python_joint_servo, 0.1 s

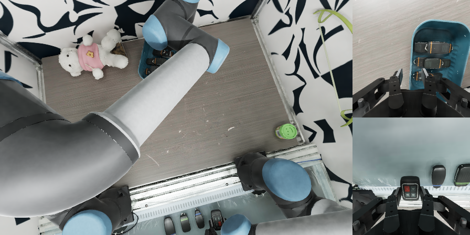R joints -69 -98 143 -119 -110 -63, -134 -87 69, 42 -12 -90, 8 99 -9, 38. L joints -229 -58 83 -112 -85 150, 558 -96 119, 3 9 -100, 32 94 10, 40. Camera 160 3 744, 20 -5 -98, -24 -97 0
right.servo_j([-1.210, -1.706, 2.496, -2.081, -1.926, -1.104])
right.gripper.move(0.038)
left.servo_j([-3.995, -1.014, 1.449, -1.959, -1.484, 2.620])
left.gripper.move(0.040)

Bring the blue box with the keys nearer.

right.servo_j([-1.164, -1.665, 2.475, -2.095, -1.925, -1.096])
right.gripper.move(0.000)
left.servo_j([-4.002, -1.001, 1.436, -1.955, -1.475, 2.680])
